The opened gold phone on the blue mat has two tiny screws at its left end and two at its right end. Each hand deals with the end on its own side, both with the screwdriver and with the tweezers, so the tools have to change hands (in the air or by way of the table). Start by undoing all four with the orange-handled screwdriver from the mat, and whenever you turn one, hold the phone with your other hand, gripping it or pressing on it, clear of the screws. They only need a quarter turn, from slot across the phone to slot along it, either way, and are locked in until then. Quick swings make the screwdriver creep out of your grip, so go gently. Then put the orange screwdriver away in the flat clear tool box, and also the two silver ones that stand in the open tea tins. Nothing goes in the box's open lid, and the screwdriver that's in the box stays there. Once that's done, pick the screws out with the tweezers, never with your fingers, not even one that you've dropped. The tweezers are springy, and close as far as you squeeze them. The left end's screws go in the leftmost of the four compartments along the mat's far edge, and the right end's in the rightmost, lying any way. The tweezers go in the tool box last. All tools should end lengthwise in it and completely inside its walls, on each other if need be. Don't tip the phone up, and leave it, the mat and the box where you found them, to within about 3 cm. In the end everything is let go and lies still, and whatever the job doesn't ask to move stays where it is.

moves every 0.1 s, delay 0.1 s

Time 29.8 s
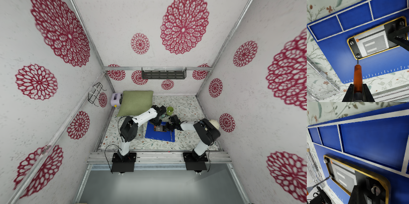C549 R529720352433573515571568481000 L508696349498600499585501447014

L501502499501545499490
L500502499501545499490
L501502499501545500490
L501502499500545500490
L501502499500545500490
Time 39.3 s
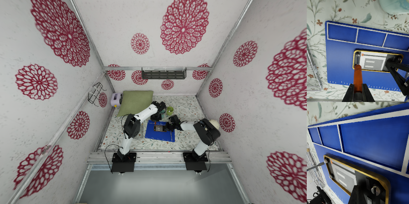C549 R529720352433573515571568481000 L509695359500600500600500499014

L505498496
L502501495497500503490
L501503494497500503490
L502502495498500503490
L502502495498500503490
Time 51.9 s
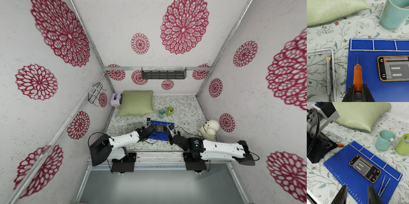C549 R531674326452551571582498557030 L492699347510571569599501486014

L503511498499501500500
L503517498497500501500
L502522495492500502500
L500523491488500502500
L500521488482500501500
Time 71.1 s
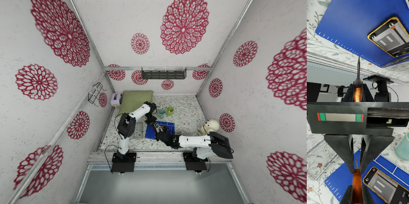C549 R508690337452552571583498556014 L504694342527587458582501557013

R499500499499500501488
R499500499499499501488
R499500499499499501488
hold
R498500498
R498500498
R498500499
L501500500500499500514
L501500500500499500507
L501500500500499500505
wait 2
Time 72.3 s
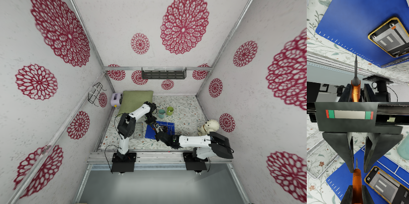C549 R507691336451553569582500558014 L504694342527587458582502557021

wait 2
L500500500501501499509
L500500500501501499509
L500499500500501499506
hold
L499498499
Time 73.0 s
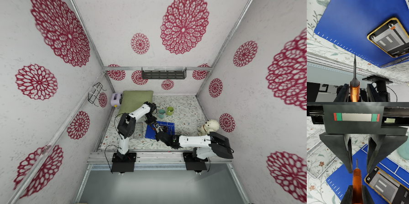C549 R507691336451553569582500558014 L504695342528586458582501558029

L499498500
L497494502
L496489504
R503497499 L493478509
R506495497 L489471513501501500500
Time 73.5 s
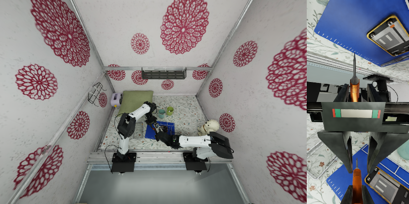C549 R507690336451553570582500558014 L504693342528586458583500556029

R512489493 L484475512504503499500
R519486489500502498490 L480483506506506498500
R522490490495504495490 L478493501510510497500
R524497493491506493490 L477494500515513494500
R522504501484510490490 L480495501519515491500
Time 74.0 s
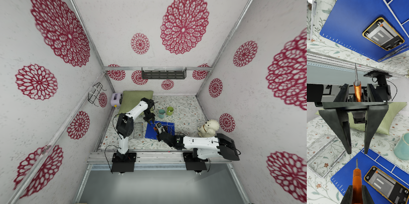C549 R510684333450552570582503557014 L500686346531587462585493552029

R520505504480512490490 L485496506523516489500
R520507506477513490490 L497504511524517488496
R521516505474512488490 L506511514525517488500
R523523502472512487490 L516517518525517488492
R523522500472511487490 L522519519526517487494
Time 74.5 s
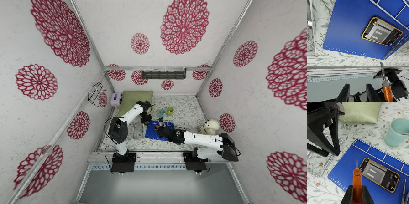C549 R515681337464568564590509542014 L496688345537589473591473532025

R523519498472511488490 L528517520527517486492
R522517497471511488490 L530515520528517485495
R522516497471512488490 L532512522528516484492
R522516495470512488490 L533511523528516484494
R523515494470511488490 L534510523528516483494
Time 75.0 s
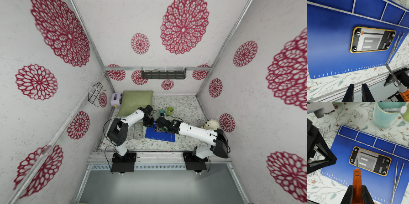C549 R520683342479586546597511522014 L503699346544589486590456506013

R524514493470511488490 L534509522528516483500
R524513492470511488490 L534508522527516483500
R524512490470511489490 L534505522527515483500
R520511487476508491490 L528500521522512486500
R520511487477507491490 L523500518518509488493
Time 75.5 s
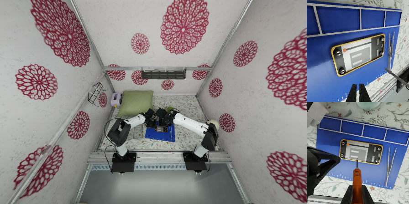C549 R526685346492597522600508503014 L512707349555583496581446479007

R520511488476507491490 L520500516515507490493
R517509491481506492490 L515501512511505493500
R517511491484504493490 L511500509508504495500
R515511488488502494490 L509498508506503496500
R513511490489501495490 L507498507505502496500
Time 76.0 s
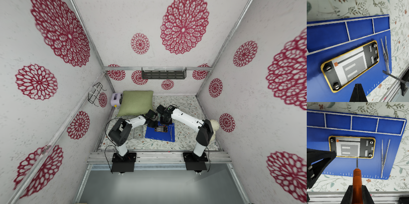C549 R529687346497600507600503494014 L516708352561579502575443467000

R513513493490501495490 L506498506504502497500
R513513493490500495490 L506499506504501497500
R513514492491499495490 L505499505503501498500
R512515492491499495490 L503499503
R511515491491498495490 L502500501
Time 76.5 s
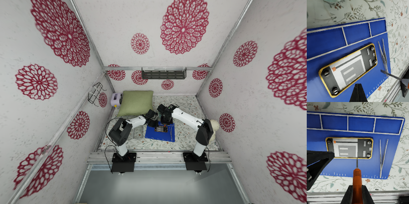C549 R531688348497600505600503492014 L517707353563578504573442464000

R510514491492498495490
R509513490492498495490
R509512489492498495490
R509511490492498495490
R509511489492498495490
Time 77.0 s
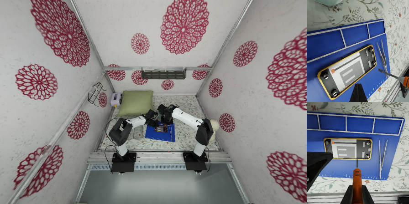C549 R532689348497600505600503492014 L518707353563577504573442464000

R509511489492498495490
R508509490493499496490
R507505492494499497490
R504502495497500498490
R502500497
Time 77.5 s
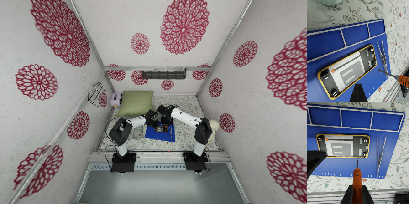C549 R533692346500600499600500493014 L518707353563577504573442464000

hold
hold
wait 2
R501502500 L501503499496498499500
R503504500500502500490 L502505499493497498500
R507507500499504500490 L505510498487494496500
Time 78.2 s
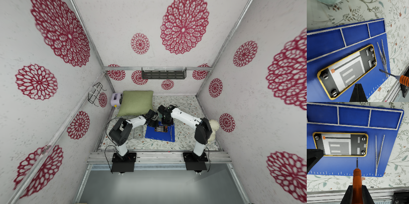C549 R534692345502600497600498493014 L518708353563577503573442465000

R510509501499506501490 L507512499483492495500
R510509503499506501490 L509512500482490494500
R508508504500506502490 L510510502482490493500
R502502505502504503490 L509502506488491493500
R500500504503503503490 L507500508492493494500
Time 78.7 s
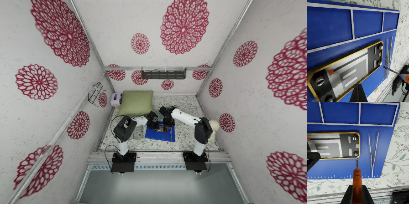C549 R539697344504600493599495489014 L520716349565575491574434484000

R498498504503502503490 L506499509496495495500
R499497504503502503490 L505501508497496496500
R499496504503502503490 L503503508498496497500
R499495503503502502490 L501503508499497497500
R499494503503502502490 L500504507500497497500
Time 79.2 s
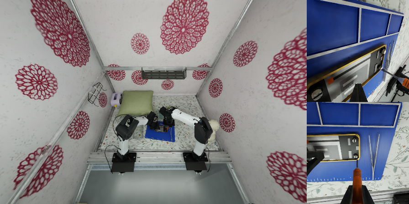C549 R539699345503600493599496488014 L521718350568573489572431491000

R499494503502502502490 L499503506
R499494503502502502490 L499503506
R499494503502501502490 L499502507
R499494502502501502490 L499502506
R499495502 L498502505
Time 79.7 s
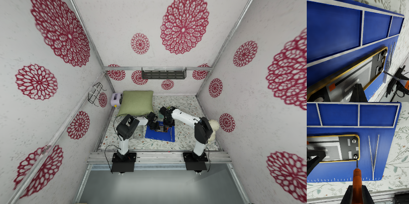C549 R539698345503600494599497487014 L522719350569571489571430491000

R499496501 L497502505
L497502505
L497502504
L497502504
L497502504
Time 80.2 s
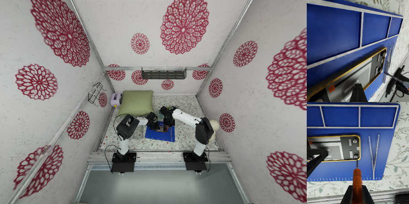C549 R539697345501600495599498486014 L522719350570571490570429491000

L497502503
L498502502
L498502501
L499502500
L499503500
L499505500
L499505500
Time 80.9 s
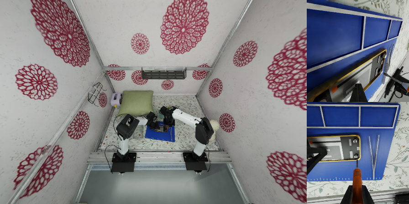C549 R538697345501600495599498486014 L521719351570570490570429493000

L499505500
L498505499
L498505499
L498505499
L498505499
L498504498
L498504498
R499500501 L498504498
R499501501 L498504498
R498501502 L498504498
R497501503 L498504498
R497503503 L498504498
R497504504 L498504498
R497504503 L498504498
R498505502 L498504498
R499505501 L498504498
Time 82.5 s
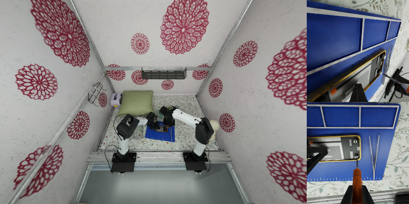C549 R538697345501600495599498486014 L522719352571570491569428492000

R499506500 L498504498
R500507500 L498504498
R500508500 L498504498
R500508499 L498504498
R501508499 L498504498
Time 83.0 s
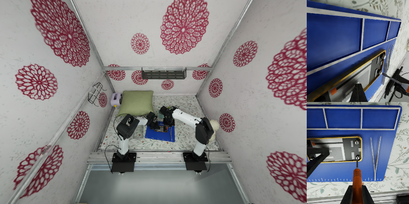C549 R538697346500600496599499486014 L522719352571570491569428492000

R501508498 L498504498
R502508498 L498504498
R502508498 L498504498
R501507498 L498504498
R501505499 L498504498
R500503500 L498504498
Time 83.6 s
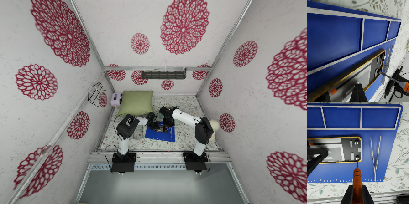C549 R538698346501600495599498486014 L522719352571570491569428492000

R500503499 L498504498
R500502499 L498504498
R500503499500496499490 L498504498
R500503500500492499490 L498504498
R500503500500482499490 L498504498
R500503500500473499490 L498504498
R500502500500466499490 L498504498
R500503500500462499490 L498504498
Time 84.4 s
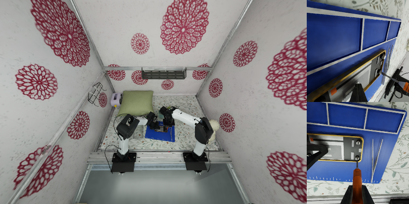C549 R538698346501600495600499501014 L522719352571570491569428492000

R500502501500459499490 L498504498
R500502501500458499490 L498504498
R499502501500457499490 L498504498
R499503500500457498490 L498504498
R499503500501457498490 L498504498
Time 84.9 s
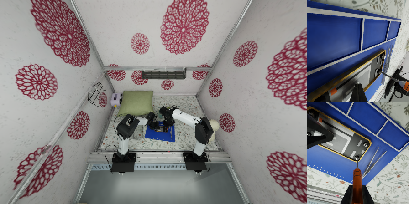C549 R538698346501600496589501545014 L522719352571570491569428492000

R499502500501456498490 L498504498
R499502500501456498490 L498504498
R499502500500456498490 L498504498
R500502500501456498490 L498504498
R500502500501456498490 L498504498
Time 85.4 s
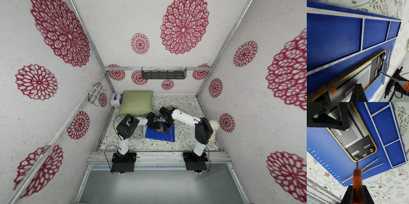C549 R538698346503600497557501582014 L522719352571570491569428492000

R500503500501457498490 L498504498
R500503500501457499490 L498504498
R501503501501463499490 L498504498
R501503501501468499490 L498504498
R501501501501478499490 L498504498
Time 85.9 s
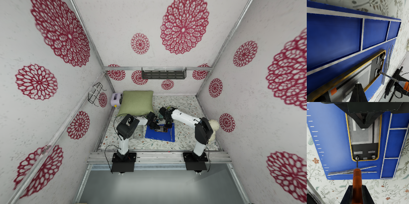C549 R538698346503600497515502599014 L522719352571570491569428492000

R501499501502486499490 L498504498
R501494501502495499490 L498504498
R500489502502501499490 L498504498
R499486503502512499490 L498504498
R498484506502521499490 L498504498
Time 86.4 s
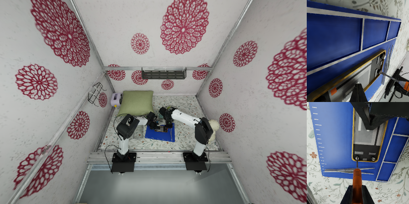C549 R538698346503600497504503600014 L522719352571570491569428492000

R496485507502531499490 L498504498
R497489506501537499490 L498504498
R498491504500540499490 L498504498
R498491504500542499490 L498504498
R497490506500543500490 L498504498
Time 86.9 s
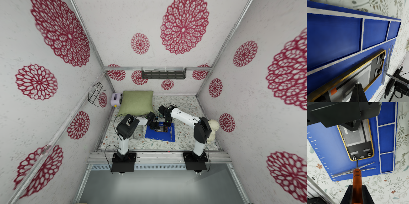C549 R536695348504600498540500592014 L522719352571570491569428492000

R497489507500544500490 L498504498
R497489506500544500490 L498504498
R496489505500544501490 L498504498
R496490505500544501490 L498504498
R496490505500545501490 L498504498
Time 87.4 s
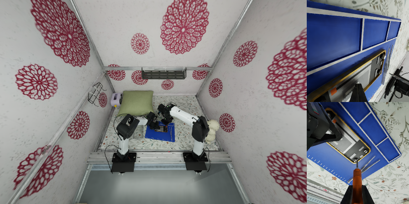C549 R535693351504600497583498556014 L522719352571570491569428492000

R496490506500545501490 L498504498
R496490506500545501490 L498504498
R497492506500542501490 L498504498
R499494507500539501490 L498504498
R503500508500529501490 L498504498
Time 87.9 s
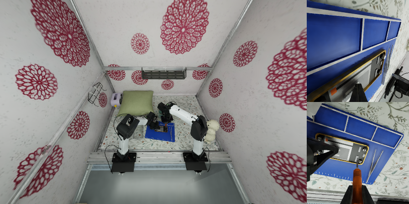C549 R534692352503600496599498513014 L522719352571570491569428492000

R506504510500520500490 L498504498
R506505509500512501490 L498504498
R505507507500506500490 L498504498
R503505504500503500490 L498504498
R501503502 L498504498
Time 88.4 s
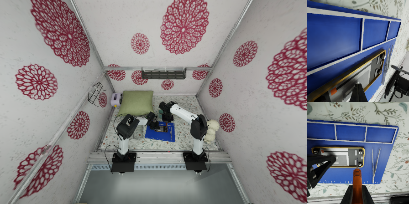C549 R536694355502600494600498492014 L522719352571570491569428492000

L498504498
L498504498
L498504498
L498504498
L498504498
L498504498
L498504498
L498504498
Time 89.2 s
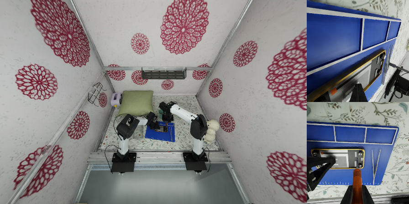C549 R537695355502600495600498491014 L522719352571570491569428492000

R502500501500501500490 L498504498
R504502501500502500490 L498504498
R505504502 L498504498
R506505502501502500490 L498504498
R504504502 L498504498
R502502502 L498504498
R500500503 L498504498
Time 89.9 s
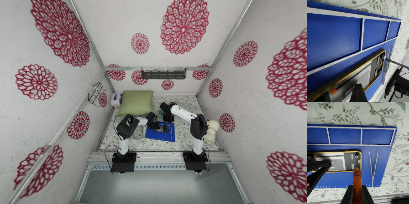C549 R539698355503600493599497489014 L522719352571570491569428492000

R500498502 L498504498
R500498502 L498504498
R500498502 L498504498
R500498502 L498504498
R500498502 L498504498
R500498502 L498504498
R500498502 L498504498
R500498502 L498504498
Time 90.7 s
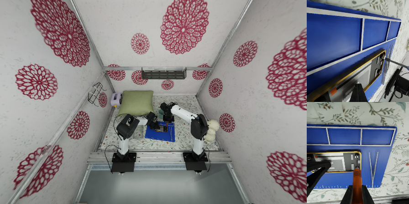C549 R539698355502600494599497488014 L522719352571570491569428492000

R499498502 L498504498
R499498502 L498504498
R500498502 L498504498
R500498502 L498504498
R500498502 L498504498
R501498499 L498504498
R501498497 L498504498
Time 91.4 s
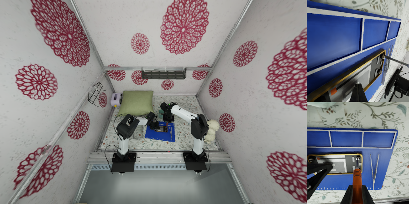C549 R539698356501600496599498488014 L522719352571570491569428492000

R501498497 L498504498
R501498498 L498504498
R500498499 L498504498
R500498498 L498504498
R500498499 L498504498
L498504498
L498504498
R499498500 L498504498
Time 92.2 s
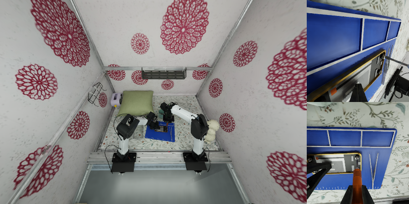C549 R539698356502600495599498488014 L522719352571570491569428492000

R499498501 L498504498
R499498501 L498504498
R498499501 L498504498
R498500502 L498504498
R499501502 L498504498
R499503501 L498504498
R500504500 L498504498
R500504500 L498504498
R501504499 L498504498
R501505499 L498504498
R501506498 L498504498
R501507498 L498504498
R501508498 L498504498
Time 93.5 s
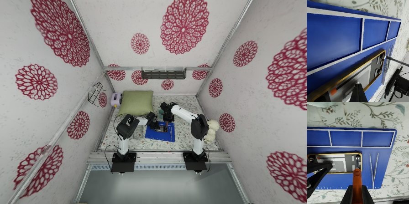C549 R539697356501600496599498488014 L522719352571570491569428492000

R502507498 L498504498
R502507498 L498504498
R502507498 L498504498
R502507498 L498504498
R502506498 L498504498
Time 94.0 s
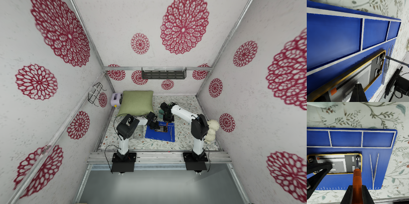C549 R539698356501600496599498488014 L522719352571570491569428492000

R501504499 L498504498
R500502500 L498504498
R500502500 L498504498
R500502499 L498504498
R500502499 L498504498
R500502499 L498504498
R500502500 L498504498
R500502500 L498504498
R500502500 L498504498
R500502499 L498504498
R500502500 L498504498
R500502500 L498504498
R500502500 L498504498
R500502499 L498504498
R500502499499497500490 L498504498
R500502500499493500490 L498504498
R500502499499482500490 L498504498
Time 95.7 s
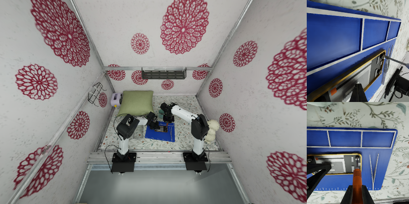C549 R539698356501600496599498489014 L522719352571570491569428492000

R499502499499473500490 L498504498
R499502499499466500490 L498504498
R499502499499462499490 L498504498
R500502499499460499490 L498504498
R499502500499459499490 L498504498
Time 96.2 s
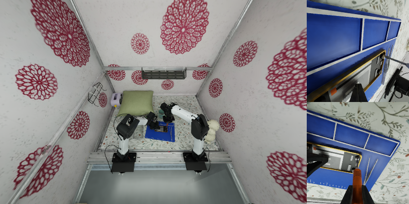C549 R539698356502600496598499521014 L522719352571570491569428492000

R499502500499458499490 L498504498
R498502500500457499490 L498504498
R499502500500457499490 L498504498
R499502500500457499490 L498504498
R500502499500457499490 L498504498
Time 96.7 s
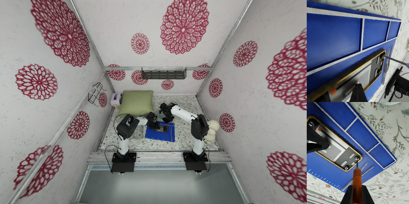C549 R539698356502600497576500564014 L522719352571570491569428492000

R500502499500457499490 L498504498
R501502499500457499490 L498504498
R501502499500457499490 L498504498
R501502499500458499490 L498504498
R502502499500459499490 L498504498
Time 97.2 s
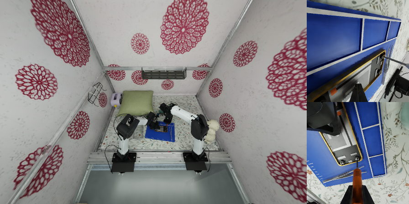C549 R538698356503600497536502593014 L522719352571570491569428492000

R502502499501466499490 L498504498
R502502499501472499490 L498504498
R502499500501482499490 L498504498
R502497500501489499490 L498504498
R502489500501494499490 L498504498
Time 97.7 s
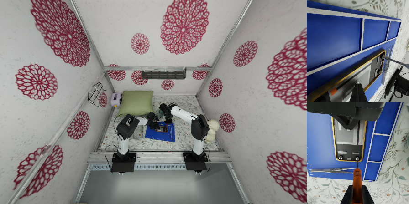C549 R538698356503600498503502600014 L522719352571570491569428492000

R502481500501496499490 L498504498
R501478502 L498504498
R499477501 L498504498
R499483499 L498504498
R500488498 L498504498
